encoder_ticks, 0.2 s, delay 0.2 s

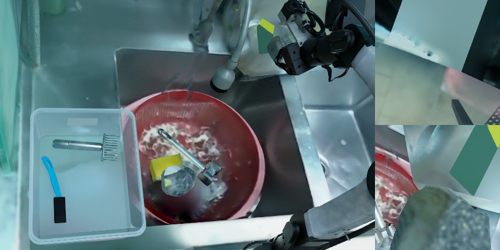R joints -26 92 78 -46 -3 -30, 368 -475 505, 47 -16 -86, 5 -98 21, 45. L joints 41 91 110 -90 18 37, 270 478 621, 44 -2 -90, 1 -100 3, 92. Camera 75 193 1175, 28 -45 -85, -46 -84 29
1758,3099,2939,1520,2016,1702,45,2511,3082,3294,1028,2250,2469,92

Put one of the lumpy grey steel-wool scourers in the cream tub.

1727,3223,3055,1550,1989,1747,41,2511,3082,3294,1028,2250,2469,92
